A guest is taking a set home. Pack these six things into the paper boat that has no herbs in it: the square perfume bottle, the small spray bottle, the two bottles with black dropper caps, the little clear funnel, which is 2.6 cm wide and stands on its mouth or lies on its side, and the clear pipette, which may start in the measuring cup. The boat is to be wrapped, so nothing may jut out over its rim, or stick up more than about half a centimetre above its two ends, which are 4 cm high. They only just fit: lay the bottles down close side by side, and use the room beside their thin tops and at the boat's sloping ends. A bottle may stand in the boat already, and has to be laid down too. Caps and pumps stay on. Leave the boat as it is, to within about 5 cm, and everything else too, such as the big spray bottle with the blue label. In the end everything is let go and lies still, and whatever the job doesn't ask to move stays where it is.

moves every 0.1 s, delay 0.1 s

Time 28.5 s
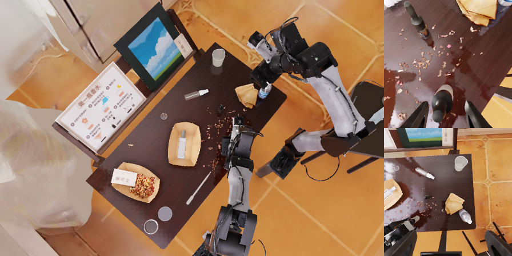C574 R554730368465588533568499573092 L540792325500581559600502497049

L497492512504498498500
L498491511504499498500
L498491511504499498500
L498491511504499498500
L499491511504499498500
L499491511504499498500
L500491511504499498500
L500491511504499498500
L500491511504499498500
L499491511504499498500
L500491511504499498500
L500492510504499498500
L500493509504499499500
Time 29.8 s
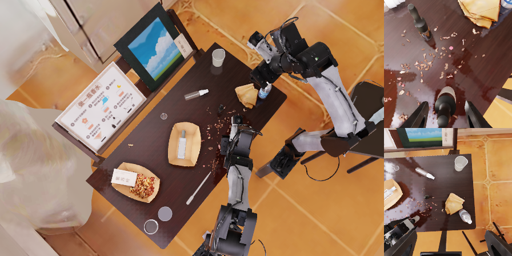C574 R554730368465588533568499573092 L539792326500581559600502498049

L500493509504499499500
L500493509503499499500
L500493509503499499500
L500493509504499499500
L500494509503499499500
L500494508503499499500
L500494508503499499500
L500493508503499499500
L500493508503499499500
L500493508503499499500
L500493508503499499500
L500493508503499499500
L500494507503499499500
L499497505
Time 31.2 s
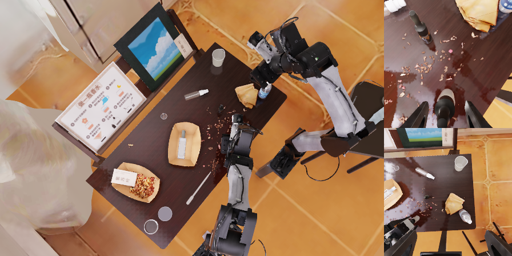C574 R554730368465588533568499573092 L540791327500580560600501498049

L499499504
L499499504
L499498504502500499460
L499498504502500499460
L499497504502500499470
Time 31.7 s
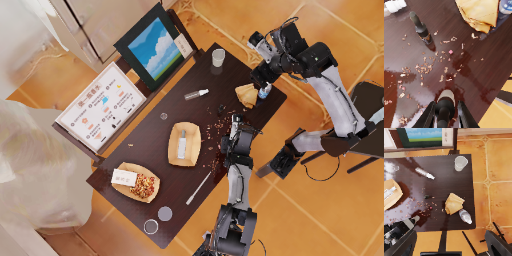C574 R554730368465588533568499573092 L540791327500580560600501499026

L500497504502500499479
L501498503502500499479
L501497503502500499479
L501497503
L501498503
L500497504
L501498503
L501497503
L500497503
L500498503
L501498503
L501498503
L501497503
L501497503
L500498503
L501498503
L501498503
L501498503
L501498503
L501497503
L501497503
L500498503
L500498503
L501498503
L501498503
L501498503
L501498503
L501498503
L501498503
L500489502504501499490
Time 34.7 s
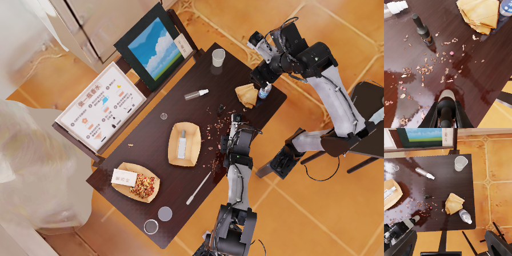C574 R554730368465588533568499573092 L539790328500579561600501499021

L500480501506500499490
L498472500503501499490
L497463499501501500490
L488459496492502501490
L480461490484503502490
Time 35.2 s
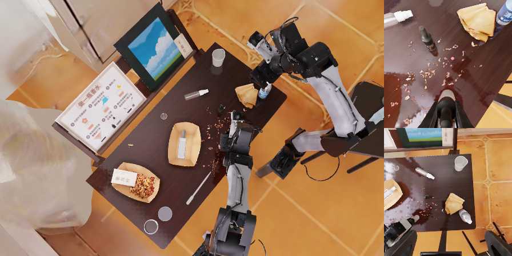C574 R554730368465588533568499573092 L539785330500578562600500500021

L469470480478504503490
L464484470473505504490
L472501465473506504490
L474508463471507503490
L472507462471508503490
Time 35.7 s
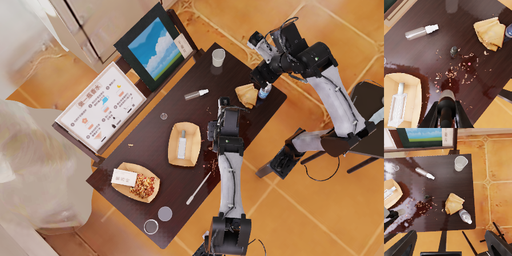C574 R554730368465588533568499573092 L525770331497586551600503502021

L473503467474507502490
L469501467474507502490
L469503464472508501490
L475505466474507501490
L476510464473507500490
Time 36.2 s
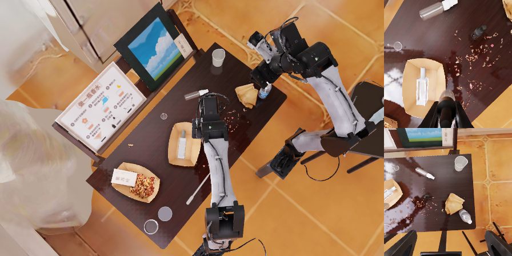C574 R554730368465588533568499573092 L511769327494595530600506499021

L479513464472507500490
L481513467475507500490
L485516468476506500490
L490515469478506501490
L493514472480505501490
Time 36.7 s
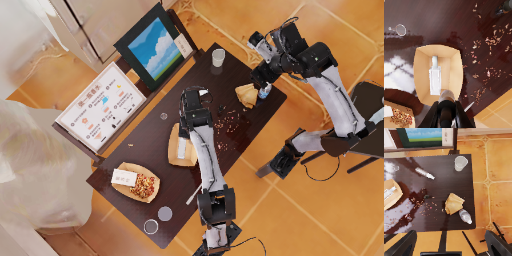C574 R554730368465588533568499573092 L501773323495599511600506494021

L493512474482504501490
L495508475485503500490
L497506477486503500490
L499506478486503500490
L499508478486503500490
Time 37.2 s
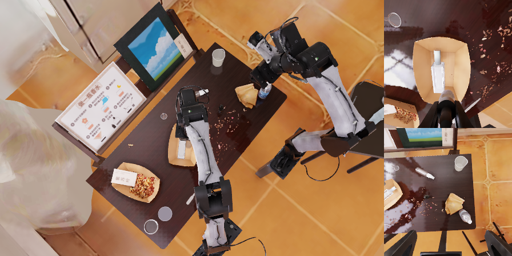C574 R554730368465588533568499573092 L498777322494600502599506492021

L499510477486503500490
L499510477486503500490
L500507477487503500490
L500505477487503500490
L501503477488502500490
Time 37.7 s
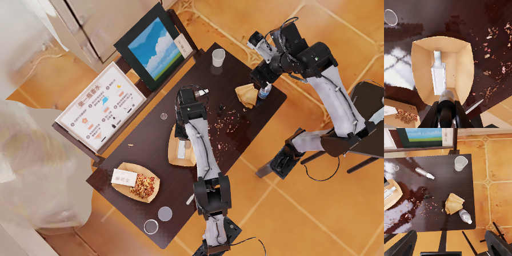C574 R554730368465588533568499573092 L498780321493600499599507491021

L501502478488502499490
L502502478489502499490
L502501478489502499490
L502501478489502499490
L502501478489502499490
